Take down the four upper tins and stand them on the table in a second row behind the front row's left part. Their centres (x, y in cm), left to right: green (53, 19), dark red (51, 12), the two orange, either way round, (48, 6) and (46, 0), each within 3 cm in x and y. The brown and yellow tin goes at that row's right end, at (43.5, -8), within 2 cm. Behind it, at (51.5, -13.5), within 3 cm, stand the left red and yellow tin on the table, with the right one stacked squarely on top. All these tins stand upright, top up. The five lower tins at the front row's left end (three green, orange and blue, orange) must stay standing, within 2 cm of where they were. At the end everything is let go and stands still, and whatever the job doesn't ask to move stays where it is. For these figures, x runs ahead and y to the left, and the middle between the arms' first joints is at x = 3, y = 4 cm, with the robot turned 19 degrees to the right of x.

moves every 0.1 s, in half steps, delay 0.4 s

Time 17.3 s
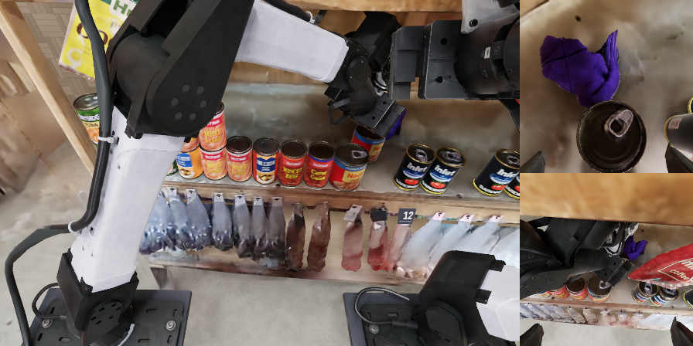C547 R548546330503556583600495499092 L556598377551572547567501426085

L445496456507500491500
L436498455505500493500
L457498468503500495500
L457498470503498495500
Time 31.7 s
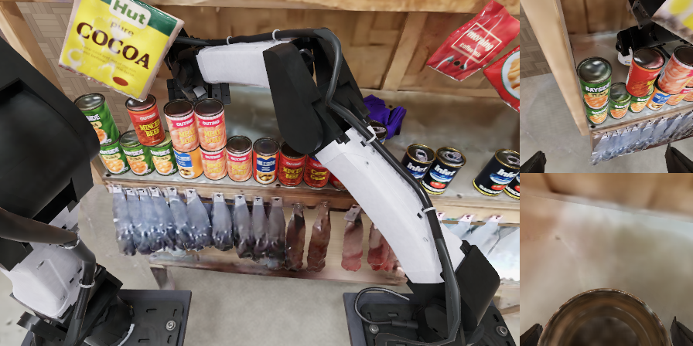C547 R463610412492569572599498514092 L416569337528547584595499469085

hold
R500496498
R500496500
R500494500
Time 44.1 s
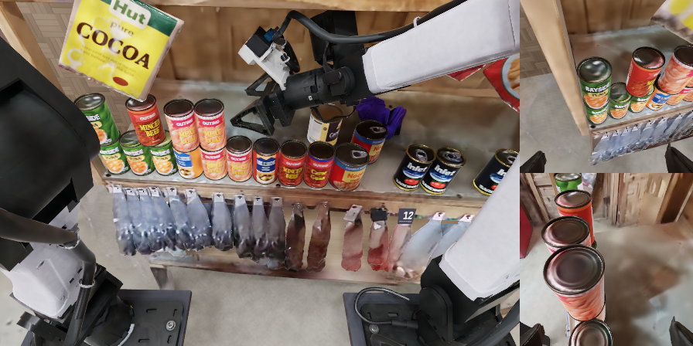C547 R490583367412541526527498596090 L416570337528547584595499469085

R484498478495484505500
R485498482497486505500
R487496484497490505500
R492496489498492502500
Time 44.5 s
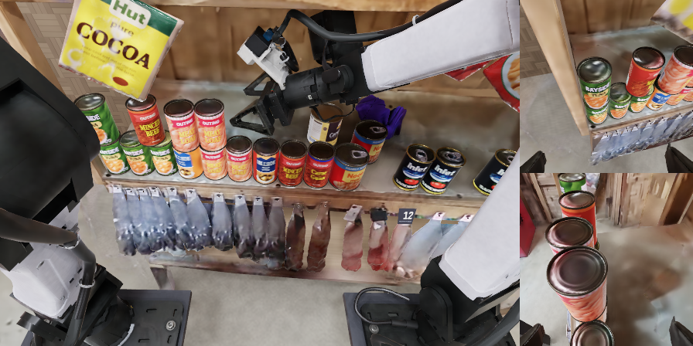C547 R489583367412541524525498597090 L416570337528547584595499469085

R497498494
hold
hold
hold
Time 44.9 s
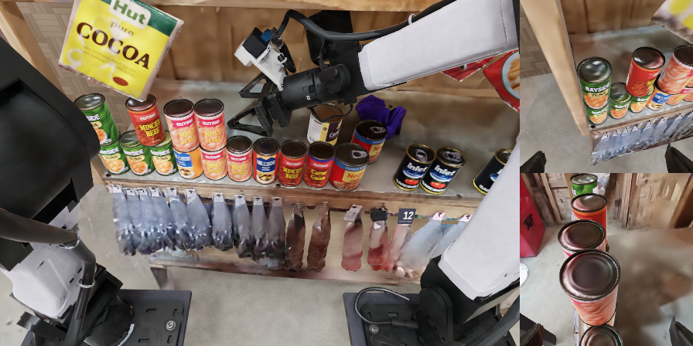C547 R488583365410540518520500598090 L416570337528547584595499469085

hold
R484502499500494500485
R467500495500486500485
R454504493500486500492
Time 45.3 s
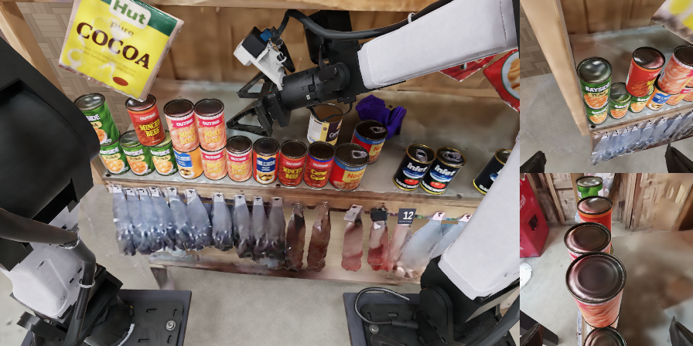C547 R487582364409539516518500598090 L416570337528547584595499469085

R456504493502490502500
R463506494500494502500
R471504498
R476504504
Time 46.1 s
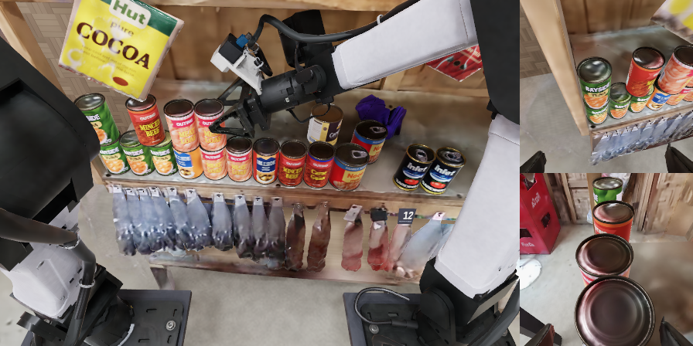C547 R478584362408539507508500600075 L416570337528547584595499469085

R488506512500506498500
R492502513502506500500
R498502512502508500500
R500500510502508498500
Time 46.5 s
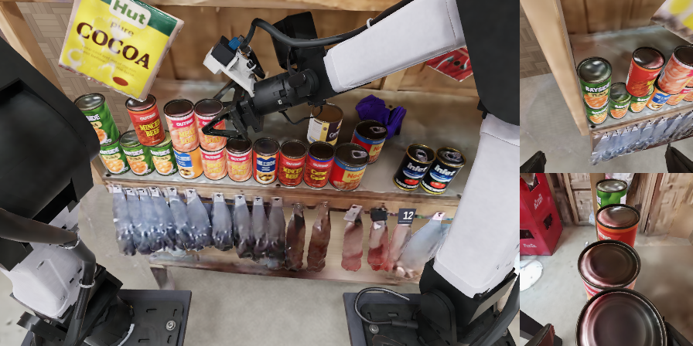C547 R475585362408538506507501600075 L416570337528547584595499469085

R501502508500506498500
R501502508500506498500
R501502508500506498500
R501502508
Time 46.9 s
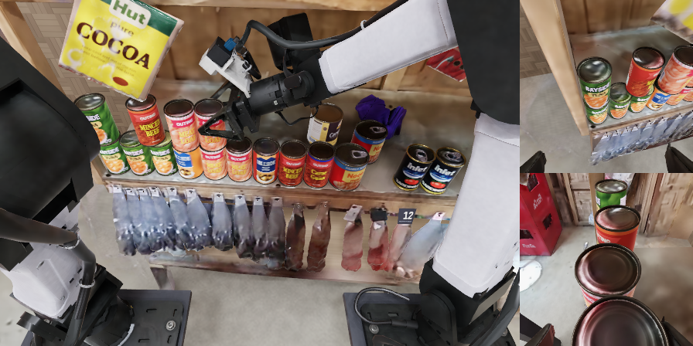C547 R473585362408538507507500600075 L416570337528547584595499469085

R501500506
hold
hold
hold
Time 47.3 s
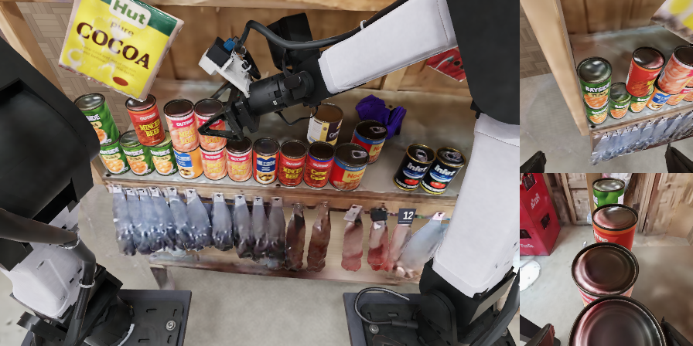C547 R473586363408539508509500600075 L416570337528547584595499469085

hold
hold
R500478500505500503467
R498458500509500507467
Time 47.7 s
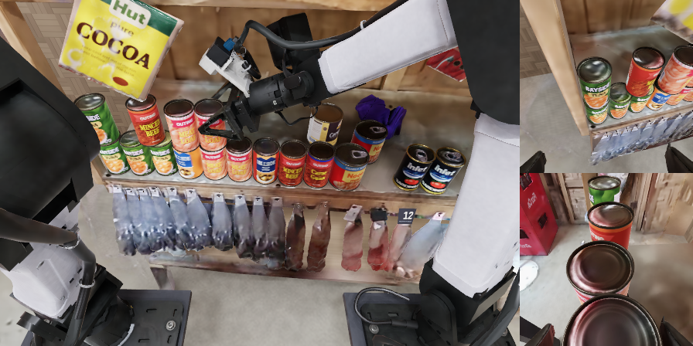C547 R474586363409540509510500599075 L416570337528547584595499469085

R498446500511500506485
R500434498511498506489
R512438500509500509489
R524446500507502509489
R532452509506506511490
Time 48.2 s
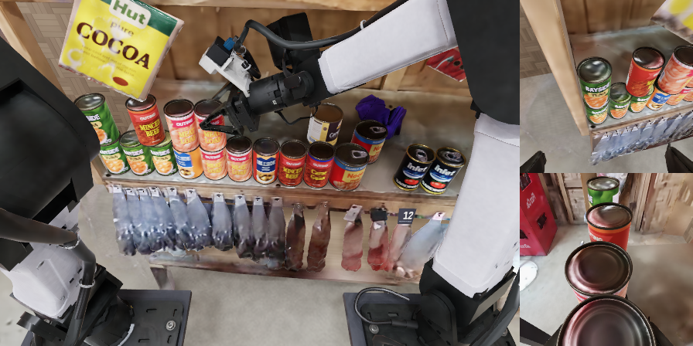C547 R474586363409539510510500599054 L416570337528547584595499469085

R539458518504508514490
R538480535500516512490
R531504542493522509490
R508502553493528507490
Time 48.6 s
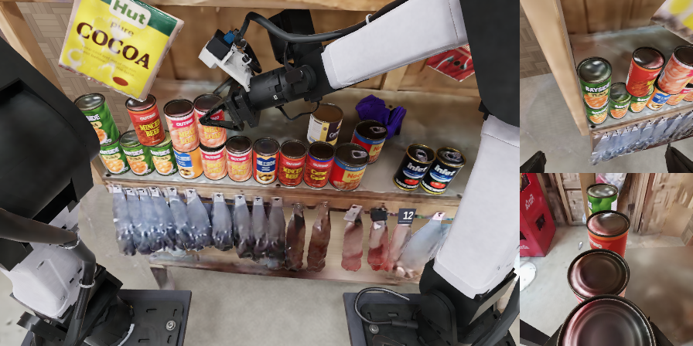C547 R474583364409539511511499599054 L416570337528547584595499469085

R492504564492534503490
R489504556494532499490
R475500563498538500490
R462498569502542500490
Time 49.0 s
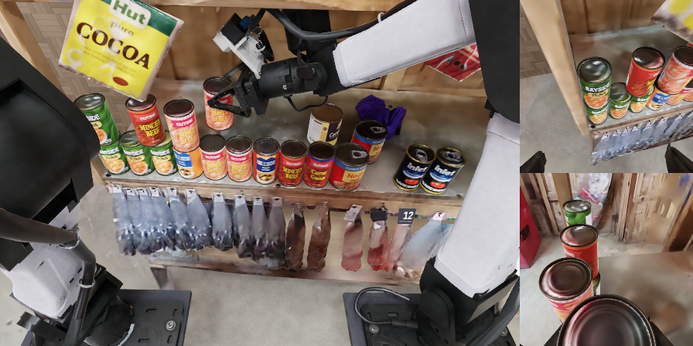C547 R478578372408532522521496598054 L416570337528547584595499469085

R456520570500544500490
R460538569498544500490
R473534559498536500490
R478538556500526500490
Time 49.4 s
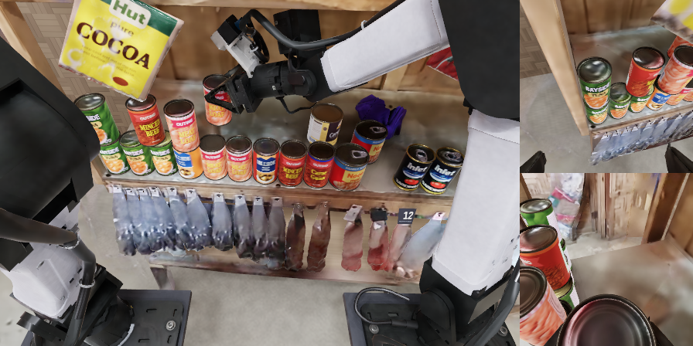C547 R475582380413534536537498593054 L416570337528547584595499469085

R480534556502518502490
R486520543505512503490
R495522535502504500490
R501516534
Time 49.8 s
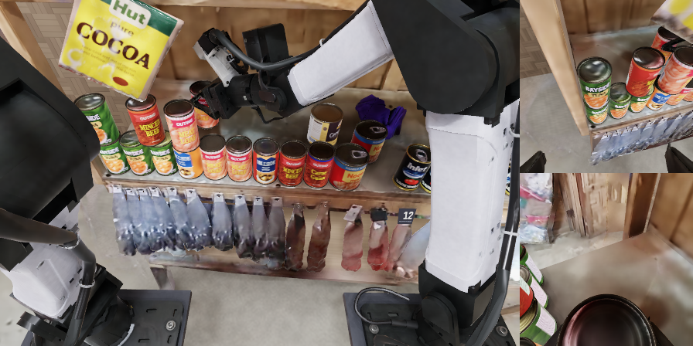C547 R468591387421537549553499585054 L416570337528547584595499469085

R501502530
R501508518502496500490
R500506512502494500490
R500502510504492499490
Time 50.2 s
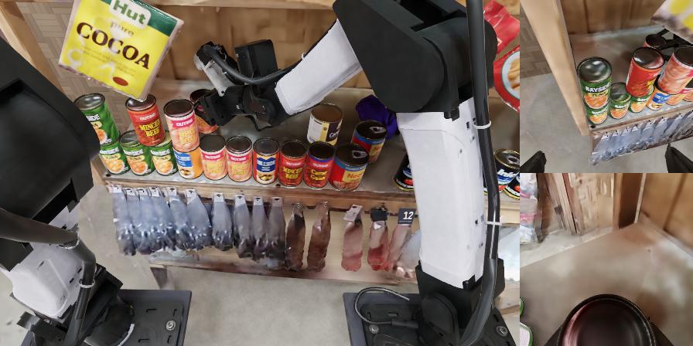C547 R466599393424538553557500582054 L416570337528547584595499469085

R501506506504494499490
R501504506504494499490
R501504506
R501502504504496501490
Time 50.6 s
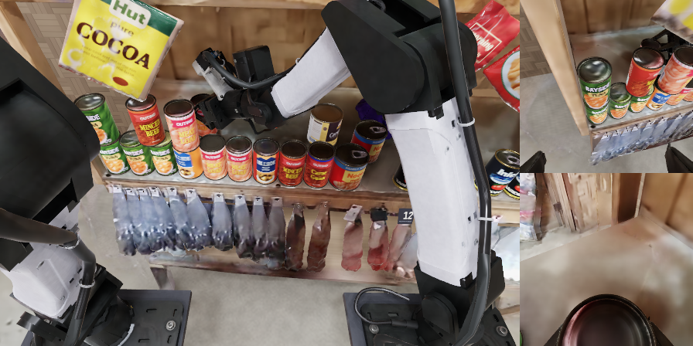C547 R465603394424540552557500582054 L416570337528547584595499469085

R501502504504496501490
R500504502504494501490
R500502502502494502490
hold
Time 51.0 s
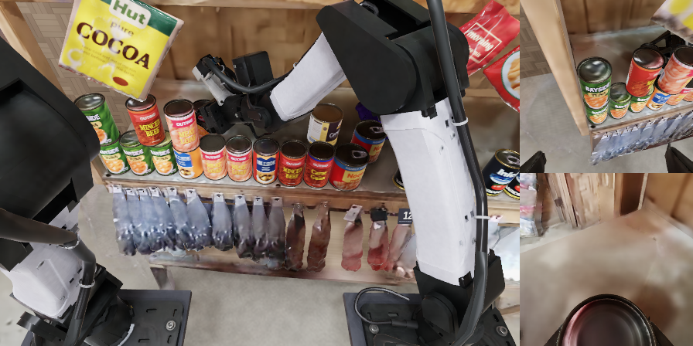C547 R465606394424541551556501583054 L416570337528547584595499469085

hold
hold
R502498502
R502498502
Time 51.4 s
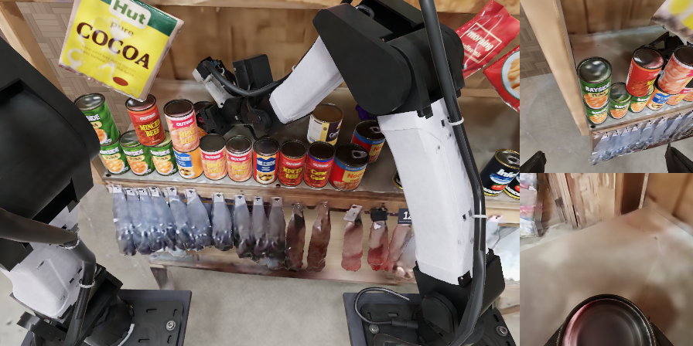C547 R465607394424541551556501583054 L416570337528547584595499469085

R503498504
R501498504
R501498504
R501498504
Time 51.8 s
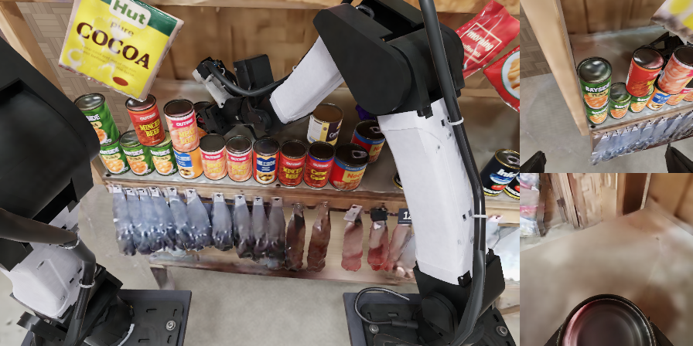C547 R465607394423540550555501584054 L416570337528547584595499469085

hold
hold
hold
R497468507507502503514
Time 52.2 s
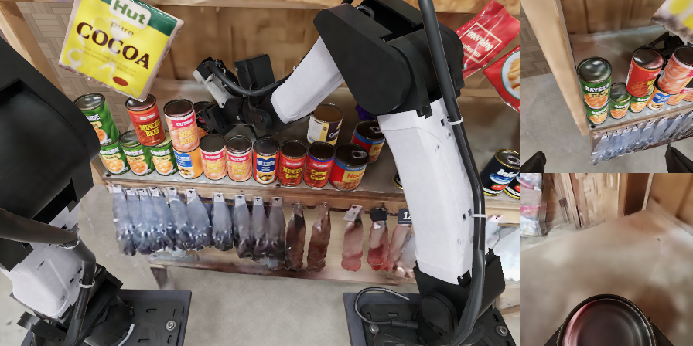C547 R465607394422540549553500584054 L416570337528547584595499469085

R494440513511502506512
R494422511511502506507
R499414504509502505500
R502414500507502503500
R504414497507502503500
R509438482505504503500
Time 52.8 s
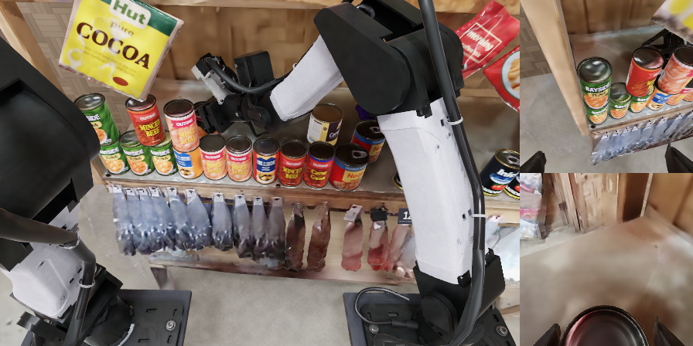C547 R464605396422538550553499584066 L416570337528547584595499469085

R515462467500506502500
R532464457501508504500
R547462452499510504500
R556456443499502506500
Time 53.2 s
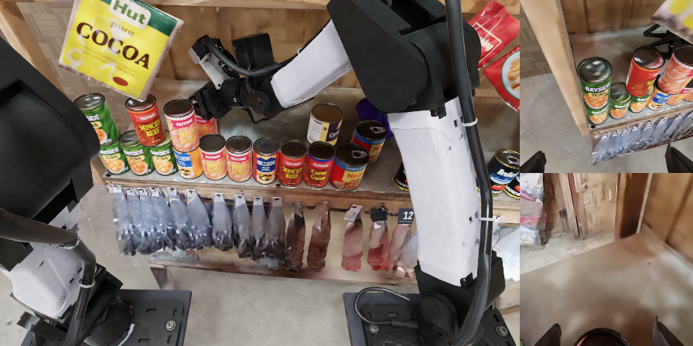C547 R463595396421535551553498584065 L416570337528547584595499469085

R559450436499494506500
R554462443499492504500
R548472430496478503500
R545480414496466501500
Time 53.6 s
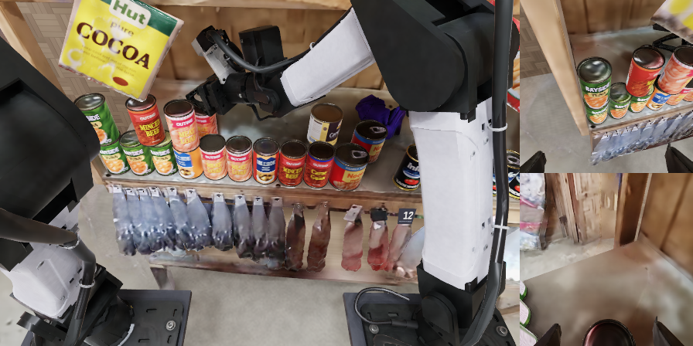C547 R467589392421531553554496584065 L416570337528547584595499469085

R535492424496468499500
R522492418497462496500
R510498409495456495500
R508502422495464497500
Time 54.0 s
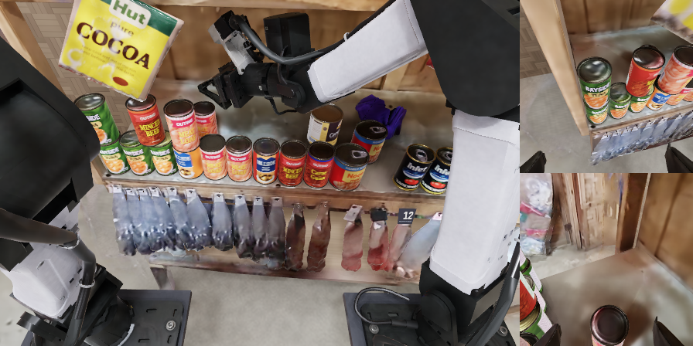C547 R476580386418528550551497586065 L416570337528547584595499469085

R495498428498466498500
R485506431497468496500
R480506434497468494500
R482496448500474498500
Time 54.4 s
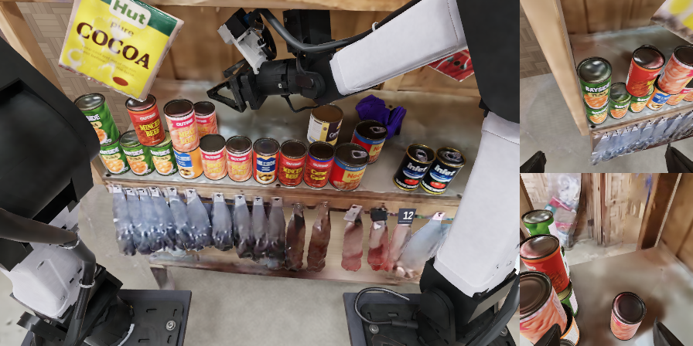C547 R479578377411529535536497593065 L416570337528547584595499469085

R479494459500478500500
R480500465498482498500
R481510467495486497500
R481516469495488495500
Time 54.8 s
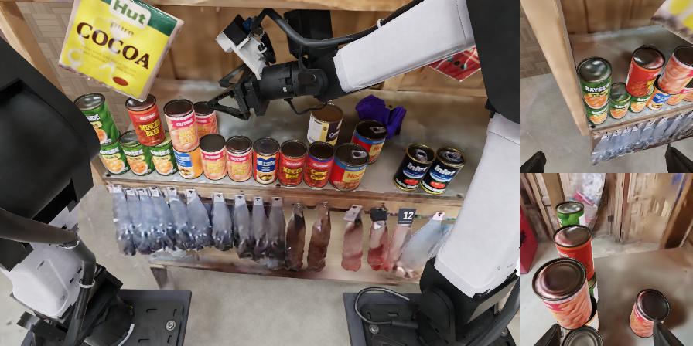C547 R478579371408532522523498597065 L416570337528547584595499469085

R483522470493488495500
R484526472491488495500
R486526474491488495500
R488522474491490495500
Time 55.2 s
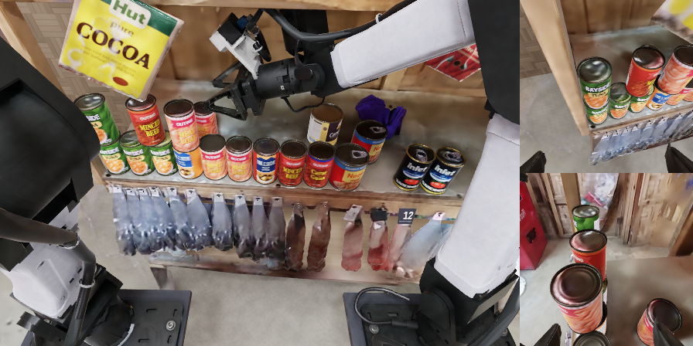C547 R476578368406531517516497599065 L416570337528547584595499469085

R490516477493492497500
R493514479493494497500
R493514479493496497500
R493514479491496497500
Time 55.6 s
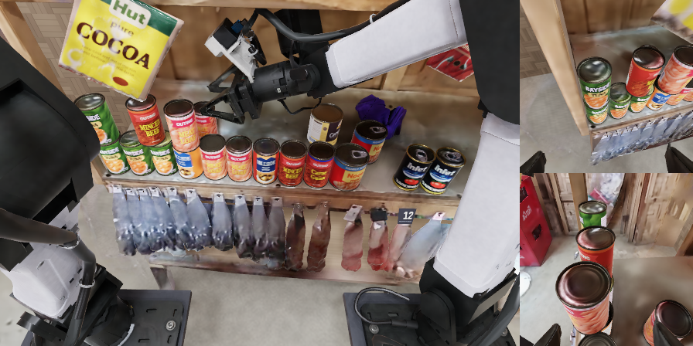C547 R475579367406533513513498599065 L416570337528547584595499469085

R495512483493496497500
R498510490494498499500
R501508494
R501506496
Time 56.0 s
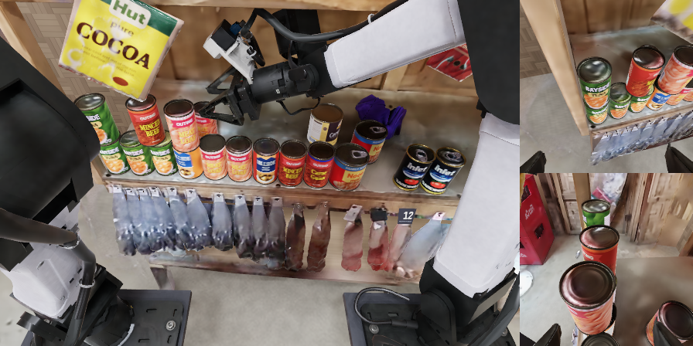C547 R474580366406533511511498599065 L416570337528547584595499469085

R501508496
R501508496
R502508498
R502508498
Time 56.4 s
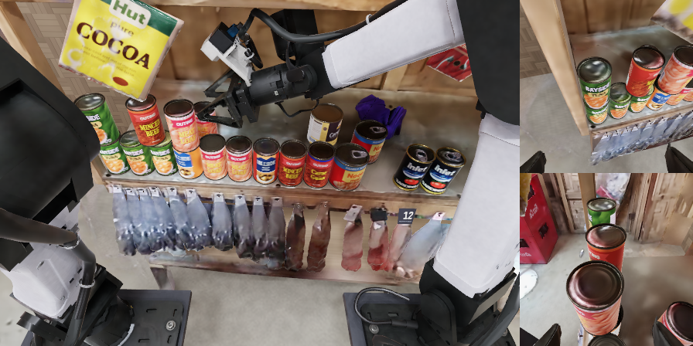C547 R473580365406534510510499599065 L416570337528547584595499469085

R502508498
R502506498
hold
hold
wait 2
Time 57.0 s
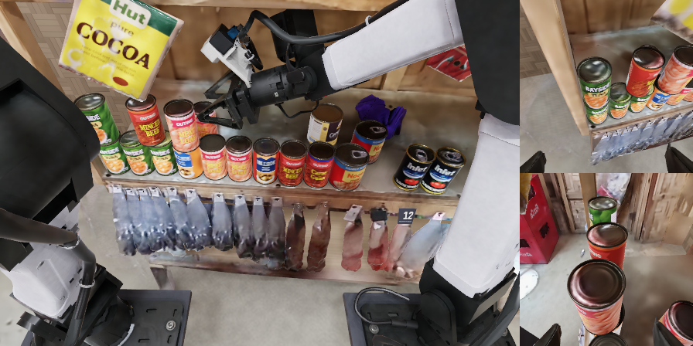C547 R473581364406534509510500600065 L416570337528547584595499469085

R483502495502494498510
R466506489501490496510
R469502493501490496505
R464490504506494499500
R466482513510496502500
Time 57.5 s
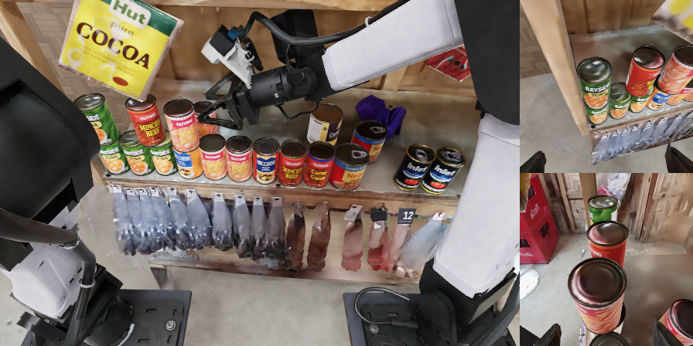C547 R473582364406534509510501600068 L416570337528547584595499469085

R464486514510498502500
R468486515508500501500
R479482520508502501500
R479480521510504500500
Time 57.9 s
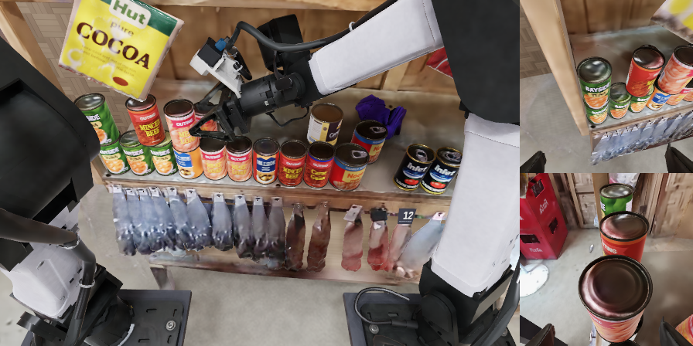C547 R469586361407537503505505600075 L416570337528547584595499469085

R479484520508504501500
R477486520508504501500
R477486520507504503500
R477486520507504503500
